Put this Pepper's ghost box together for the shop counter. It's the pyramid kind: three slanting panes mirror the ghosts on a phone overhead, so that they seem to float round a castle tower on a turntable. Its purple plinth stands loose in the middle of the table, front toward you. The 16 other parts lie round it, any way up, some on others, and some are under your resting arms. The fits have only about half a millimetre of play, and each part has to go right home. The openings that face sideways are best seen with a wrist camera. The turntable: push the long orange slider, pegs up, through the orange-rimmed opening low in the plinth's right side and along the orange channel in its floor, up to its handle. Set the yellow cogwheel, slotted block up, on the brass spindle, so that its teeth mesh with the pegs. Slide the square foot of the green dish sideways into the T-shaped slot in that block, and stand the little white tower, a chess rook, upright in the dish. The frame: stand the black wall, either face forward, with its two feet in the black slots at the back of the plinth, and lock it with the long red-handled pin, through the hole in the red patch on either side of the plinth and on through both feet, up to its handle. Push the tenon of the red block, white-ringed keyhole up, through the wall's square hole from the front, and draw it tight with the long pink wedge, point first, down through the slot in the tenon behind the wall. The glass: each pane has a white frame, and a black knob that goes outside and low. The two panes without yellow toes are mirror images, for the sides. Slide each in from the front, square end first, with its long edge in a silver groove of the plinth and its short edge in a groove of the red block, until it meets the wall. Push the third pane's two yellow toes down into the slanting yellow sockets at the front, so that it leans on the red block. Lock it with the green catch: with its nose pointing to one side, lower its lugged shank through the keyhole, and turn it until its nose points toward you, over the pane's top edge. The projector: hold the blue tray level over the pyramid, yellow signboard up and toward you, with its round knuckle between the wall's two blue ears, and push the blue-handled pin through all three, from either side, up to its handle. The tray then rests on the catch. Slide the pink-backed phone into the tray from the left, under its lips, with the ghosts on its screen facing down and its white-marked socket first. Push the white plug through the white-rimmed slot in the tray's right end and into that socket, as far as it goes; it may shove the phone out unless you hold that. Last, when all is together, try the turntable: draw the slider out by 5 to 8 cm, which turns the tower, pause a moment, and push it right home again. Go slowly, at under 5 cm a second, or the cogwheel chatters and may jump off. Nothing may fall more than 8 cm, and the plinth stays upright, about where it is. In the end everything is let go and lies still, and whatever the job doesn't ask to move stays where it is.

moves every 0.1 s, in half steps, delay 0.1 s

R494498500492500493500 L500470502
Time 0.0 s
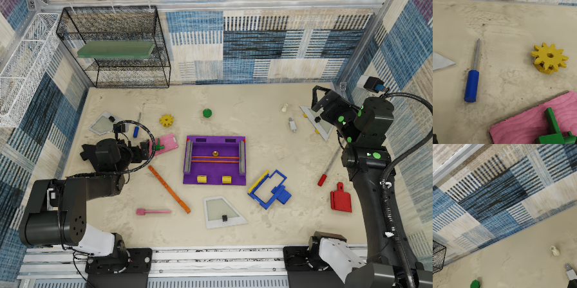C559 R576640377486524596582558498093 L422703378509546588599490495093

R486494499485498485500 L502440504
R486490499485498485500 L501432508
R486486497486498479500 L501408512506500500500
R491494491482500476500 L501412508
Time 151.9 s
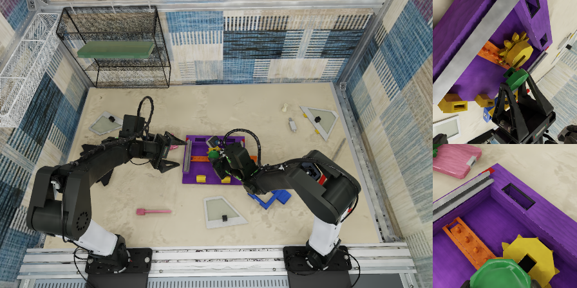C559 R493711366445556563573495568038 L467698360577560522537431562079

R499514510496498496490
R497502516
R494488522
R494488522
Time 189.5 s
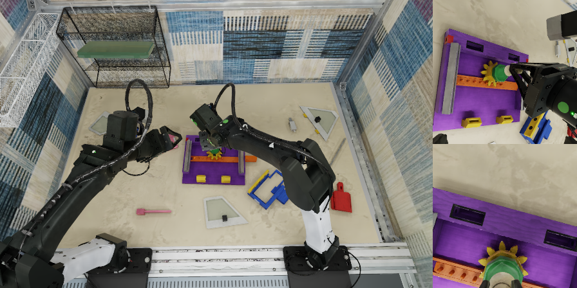C559 R494700377489587548597500522015 L462670356552564556576435503079

hold
hold
hold
hold
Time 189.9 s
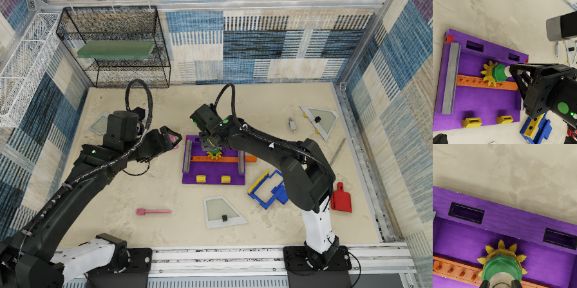C559 R494700377490587548597499522015 L462670356552564556576435503079

R500508502
R500514502
R500520502502500500490
R500526500
R502532500
R500532500
R498524504
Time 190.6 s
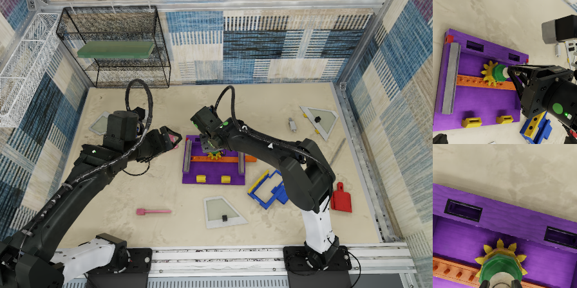C559 R494702376490587548597499523015 L462670356552565556576435503079

R498522504
R498522504
R500526502
R502530500
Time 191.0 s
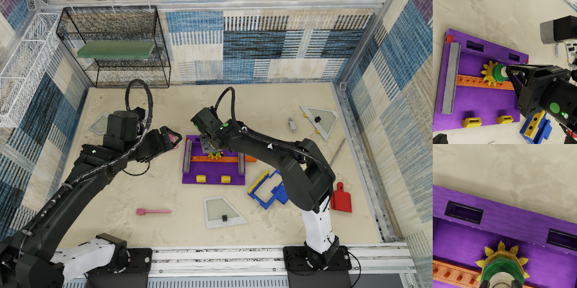C559 R494703376489587549597500522015 L462670356552565556576435504079

R502528500
R502526500
R502524502
R502524502
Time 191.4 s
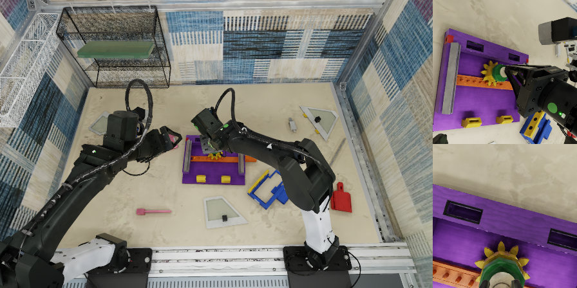C559 R494704376489586549597500522015 L462670356552565556576435504079

R502524500
R502522500
R502516500
R500506502
